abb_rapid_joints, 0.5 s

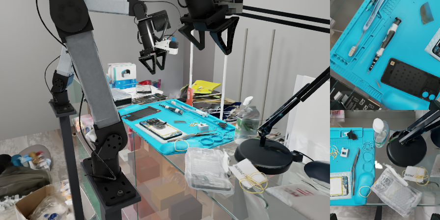R joints -13 78 98 -85 -6 -12, 274 -356 306, 45 1 -89, 0 -100 -1, 92. L joints -32 110 105 -68 7 19, 354 69 176, 18 -24 -95, -79 -62 1, 92. Camera -141 -825 371, 48 81 -34, 86 -51 0
T_ROB_R: MoveAbsJ [-13.4,77.7,98.2,-84.7,-6.3,-11.6], vmax, fine, tool0;
T_ROB_R: g_MoveTo 92.2;
T_ROB_L: MoveAbsJ [-31.6,110.1,104.9,-68.4,6.6,19.2], vmax, fine, tool0;
T_ROB_L: g_MoveTo 92.2;

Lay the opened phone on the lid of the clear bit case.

T_ROB_L: MoveAbsJ [-55.0,128.3,110.0,-59.4,6.8,26.8], vmax, fine, tool0;
